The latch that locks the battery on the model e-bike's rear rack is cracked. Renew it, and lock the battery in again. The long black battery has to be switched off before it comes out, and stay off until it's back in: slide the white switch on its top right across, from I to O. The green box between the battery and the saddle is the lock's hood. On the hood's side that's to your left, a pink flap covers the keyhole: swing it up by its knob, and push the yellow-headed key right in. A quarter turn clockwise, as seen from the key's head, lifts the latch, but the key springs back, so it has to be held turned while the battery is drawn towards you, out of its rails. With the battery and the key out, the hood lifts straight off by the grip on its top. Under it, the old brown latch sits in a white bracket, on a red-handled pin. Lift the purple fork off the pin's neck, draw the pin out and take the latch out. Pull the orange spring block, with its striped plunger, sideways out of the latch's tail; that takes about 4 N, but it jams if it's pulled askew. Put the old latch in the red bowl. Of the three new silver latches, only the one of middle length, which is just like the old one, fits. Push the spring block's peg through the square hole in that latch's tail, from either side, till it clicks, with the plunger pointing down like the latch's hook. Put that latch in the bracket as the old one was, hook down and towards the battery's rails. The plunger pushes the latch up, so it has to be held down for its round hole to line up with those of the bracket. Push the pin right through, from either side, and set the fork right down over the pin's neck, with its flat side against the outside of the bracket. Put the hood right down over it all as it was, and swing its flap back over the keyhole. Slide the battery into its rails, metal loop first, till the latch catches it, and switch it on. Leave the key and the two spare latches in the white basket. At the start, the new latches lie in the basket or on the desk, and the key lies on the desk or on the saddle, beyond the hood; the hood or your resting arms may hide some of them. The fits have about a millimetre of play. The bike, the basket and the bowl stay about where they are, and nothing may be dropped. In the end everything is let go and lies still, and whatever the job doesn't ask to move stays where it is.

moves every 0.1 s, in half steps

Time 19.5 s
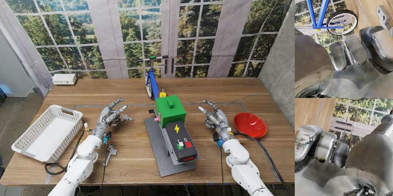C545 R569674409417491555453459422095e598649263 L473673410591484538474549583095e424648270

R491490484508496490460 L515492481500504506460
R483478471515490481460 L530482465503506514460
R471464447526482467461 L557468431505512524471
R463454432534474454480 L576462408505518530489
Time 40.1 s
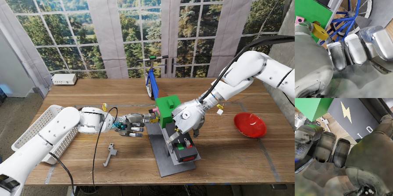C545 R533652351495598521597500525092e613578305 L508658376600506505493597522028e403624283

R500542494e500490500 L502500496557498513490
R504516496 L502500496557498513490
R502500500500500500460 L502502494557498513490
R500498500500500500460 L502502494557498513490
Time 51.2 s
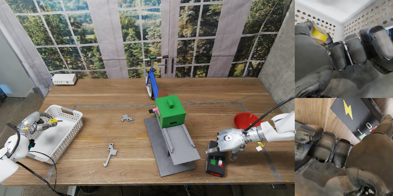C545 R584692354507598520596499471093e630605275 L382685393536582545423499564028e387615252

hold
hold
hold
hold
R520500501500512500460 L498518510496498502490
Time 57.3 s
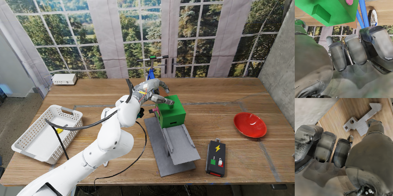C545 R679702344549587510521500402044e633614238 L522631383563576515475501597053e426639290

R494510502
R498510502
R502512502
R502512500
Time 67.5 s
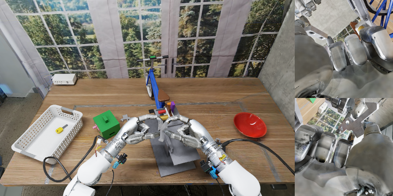C545 R517631346400503509490490401023e571655217 L512639352600497492508512599046e425652235

L500496502500498498460
L500498500500500500463
L500498500500500500463
L500498500500500500463
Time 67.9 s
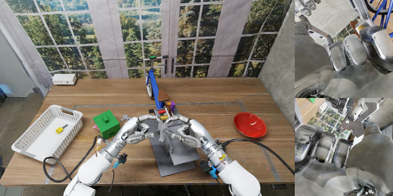C545 R517631346400503509490490401023e571655217 L512639352600497492508513599040e425652235

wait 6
R500502500500500500523
R500502500500500500523
R500502500500500500518
hold
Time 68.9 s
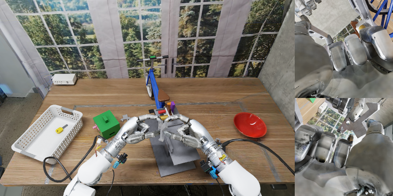C545 R518631346400503509490490401040e571655217 L512639352600497492508512599040e425652235

hold
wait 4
R522498499
R544498496
R553504515504496492500 L480506503500500502490
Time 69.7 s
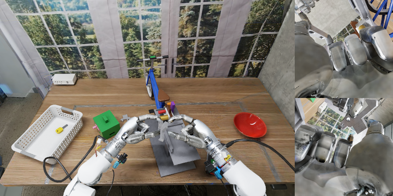C545 R522631346400503508492490401040e574655219 L511639352600497492508513599040e424651235

R548510536505490484500 L460510504500500504490
R540512578516480467500 L448548506495498526490
R533514609524472455500 L450582504492498548490
R536510634529470445500 L448608502495500562490
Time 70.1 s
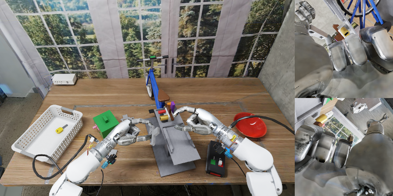C545 R528637360404527494507500400040e586655242 L502651353598520493504517598040e416647235

R537506642529470441500 L446616503499502570490
R537506640519478441500 L442624503505504570490
R532504635511484441500 L444620503511506566490
R519500603504490454500e536414628 L446626503515508561490
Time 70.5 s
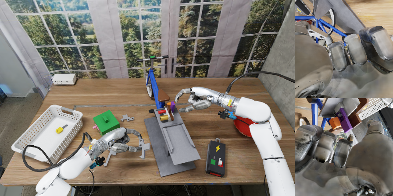C545 R534641384423562484523504403040e598643276 L491676354577564494499512599040e406640238

R512494578500494468500e522428593 L450626504515508557490
R506498540499498482500 L454622504514510547490
R503494516 L458618504514512541490
R500496502 L474596501509508524490e495496526
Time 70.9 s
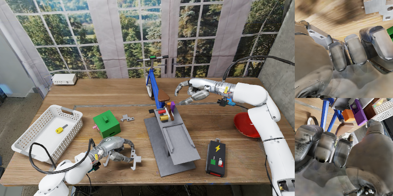C545 R535641391431570483525501403040e600635286 L481700355552585498503501600040e402637242

L492570500502502508490
L500538498
L502514500
L504498502
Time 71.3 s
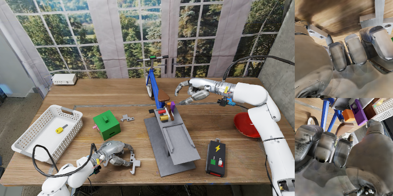C545 R535641391431571483525501403040e600635286 L480707355550587498503501600040e403638244

L504498502
L504498502
L504498502
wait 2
L500506500
L500510500
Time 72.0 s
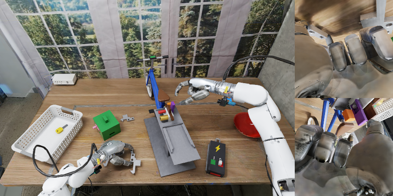C545 R535641391431571483525501403040e600635286 L481707355550586498503500600040e403638244

L500516500
L500516500
L500514500
L498518498
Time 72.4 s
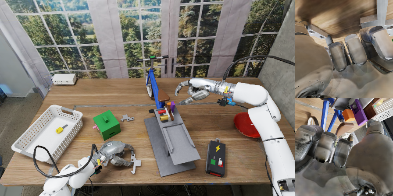C545 R535641391431571483525501403040e600635286 L481708356551586499503499600040e404639245

L500500500500500500490
L500500500
hold
hold
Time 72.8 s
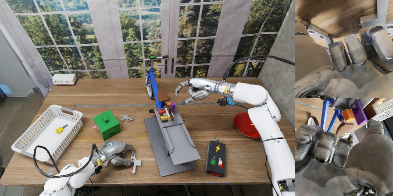C545 R535641391431571483525501403040e600636286 L481708356551586499503499600040e404639245

hold
R484516499500502500500 L500502498500500500519
R466534496498506498500 L500502498500500500519
R455544488 L500502498500500500517
R455544486
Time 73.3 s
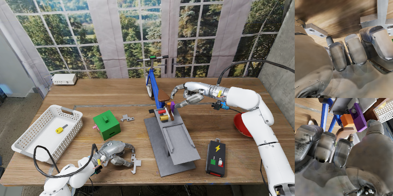C545 R530646391432571485522500402040e599638284 L481708356551586499503499600053e404639245

R474526491 L496476500
R488510495 L492452500
R498500498500500502460 L505424522497492478469
R498500500502500502460 L522414539492484460469
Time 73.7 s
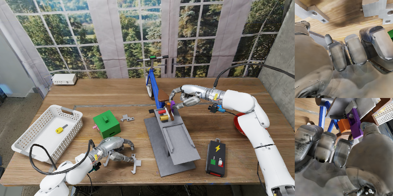C545 R528649390431571484522500402017e597639283 L482698358560580498500502600030e404639244

R498500500500500500485 L541408558485476445487
R498500500500500500486 L551396572481470437500
R500500500500500500486 L558390577475466437500
L564388573469466437500
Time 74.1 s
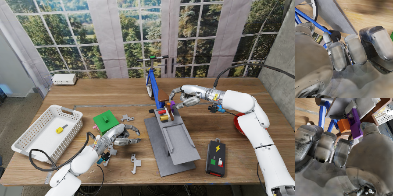C545 R528649390431571484522500402017e597639283 L492680371587548504483523596022e414647245

R498482500 L569386569467468440500
R500466500 L569388567467470444500
R500448500 L557406555474478457500
R500440500 L544426542482486469500
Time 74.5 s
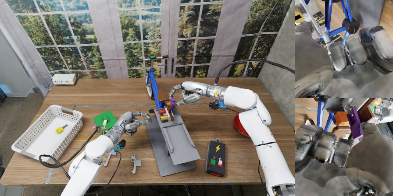C545 R528643390431571484522500402017e598639283 L504662382597518513479551584022e429654249

R518456497504502500490 L521460523491492484500
R538476492508506498490 L506480510498498494500
R573514482512514493490 L498494504
R595540473514520491490 L498496504
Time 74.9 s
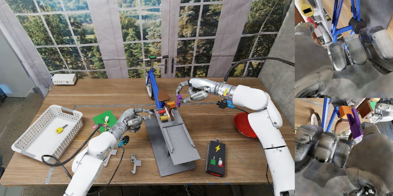C545 R537639389432573494516507402017e602640277 L506659384598514515480554582022e433655251

R612564463516524489490
R614572455517524487490
R608586447515520487490e540512376
R599594441513518487490e532504380
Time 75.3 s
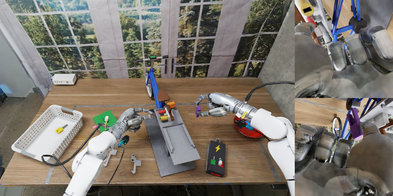C545 R557651381438577515502520402017e609643256 L506659384598514515480554582022e433655252

R589606434504512490490
R579610430494508494490
R583606436482504507490
R589600440475500517490
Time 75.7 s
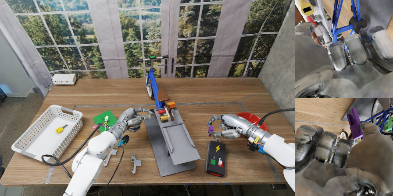C545 R573671369438577513498515401017e612643243 L506659384598514515480554582022e433655252

R592586454473500521490
R586572466473502521490
R553558483485502513490
R526554497494502504490
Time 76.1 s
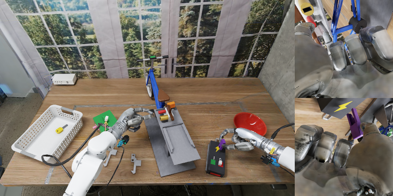C545 R586684363429571503496500400017e614641245 L506659384598514515480554582022e433655252

R504532500
R500510500
hold
hold
R500504502
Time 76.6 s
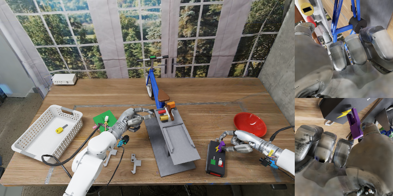C545 R586687363429570503496500400017e613642247 L506659384598514515480554582022e433655252

R500508502
R500512500
R500514500
R500514500
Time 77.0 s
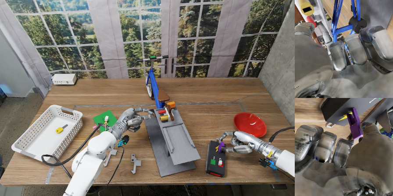C545 R586689363429570503496500400017e613642248 L506659384598514515480554582022e433655252

R498514500
R500500500
R500500500500500500490
hold
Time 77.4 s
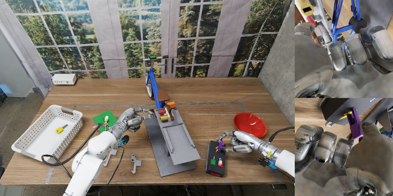C545 R586689363429570503496501400017e613642248 L506659384598514515480554582022e433655252

hold
hold
hold
R500502500500500500527
R500502500500500500527
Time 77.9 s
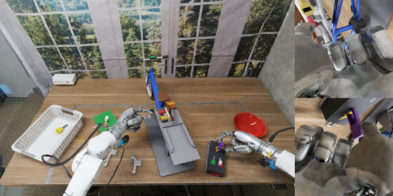C545 R586689363429570504496501400027e613642248 L506659384598514515480554582022e433655252

R500502500500500500519
hold
hold
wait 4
R516484499
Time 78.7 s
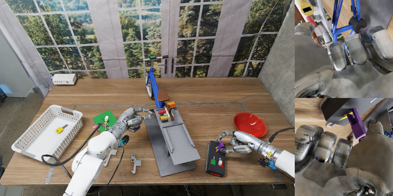C545 R586689363428570503496501400038e613642249 L506659384598514515480554582022e433655252

R530470499
R522458507498498502489
R505456516494496504489
R464452538490494510500
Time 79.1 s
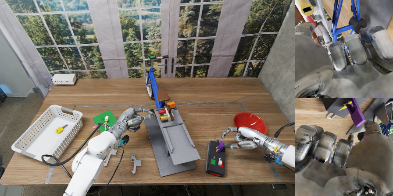C545 R588682365426567500498498400029e614640251 L506659384598514515480554582022e433655252

R432448551487492515500
R407442563485488521500
R399436569487486525500
R397436573491488528500
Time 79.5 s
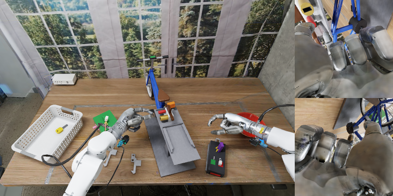C545 R571671376417555488506488401029e610640264 L506659384598514515480554582022e433655252

R397438573493490528500
R395440571503488524500
R393438571511488519500
R399438567515486511500
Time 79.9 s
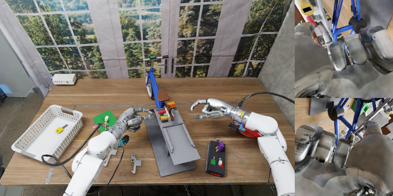C545 R552661390411542483516492402029e600638281 L506659384598514515480554582022e433655252

R405440563516486505500
R426448550514490501500
R446460537508492500500
R475480519
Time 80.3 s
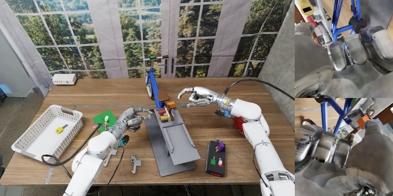C545 R539652398412543480522500402029e594633293 L506659384598514515480554582022e433655252

R490492506
hold
hold
hold
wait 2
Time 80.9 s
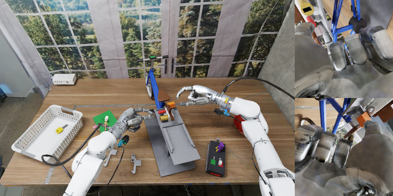C545 R538652399412543480522500403029e593632294 L506659384598514515480554582022e433655252

hold
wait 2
R482508497500498502500 L520498503500500502500
R466516492498494504500 L540496506
R455520490 L552494508
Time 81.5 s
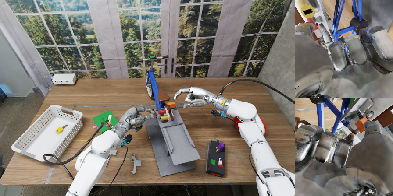C545 R534654397412542477525499403029e591633295 L510658385598515515479553582022e435655253

R458516492 L553494510
R476508495 L530500507
R492504496 L514500501
R496502498500500500471 L506502500500500502477
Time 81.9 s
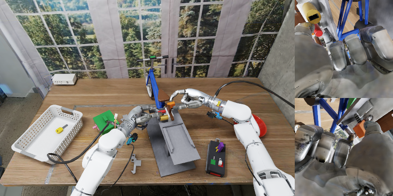C545 R530655397412541477525500403021e590634294 L515658386598515515479553582016e437656256

R496502498500500500471 L506502500500500502477
R498502500500500500491 L504500500500500500492
R498500500500500500491 L502500498500500500492
R498500500500500500491 L502500498500500500492
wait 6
R500500500 L500502500
R502500500
L496502500
L490500498
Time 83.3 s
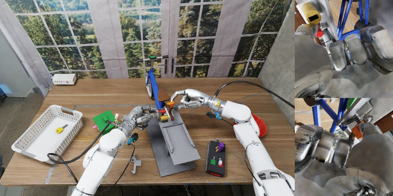C545 R530656397412541477525500403012e589634294 L515658386598515515479553582010e437656256

L486500499
L482502499
L482502499
L482502499
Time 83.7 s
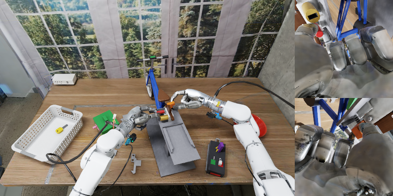C545 R530656397412541477525500403012e589634294 L513658385598515515480553582010e436656255

L480502499
L480500499
L480500499
L482500499
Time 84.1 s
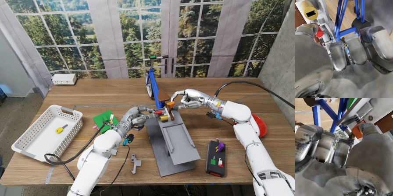C545 R530656397412541477525500403012e589634294 L510658385598515515480553582010e435655254

L480500499
L480500497
L482500499
L482500499
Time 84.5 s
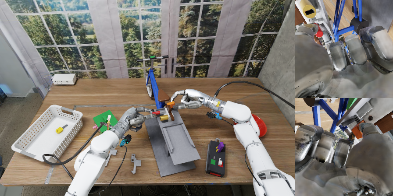C545 R530656397412541477525500403012e589634294 L508658384598515515479553582010e434655252

L480500497
L480500497
L482500497
L480500499
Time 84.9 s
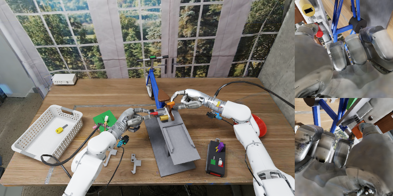C545 R530656397412541477525500403012e589634294 L506658383598515514480553582010e432655251

L480500501
L484500503
L490498502
L492498502
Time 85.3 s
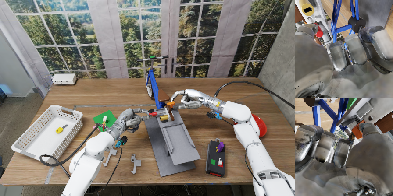C545 R530656397412541477525500403012e589634294 L505658383598515514480553582010e432655251

L492498504
L492500504
L494500504
L496500502
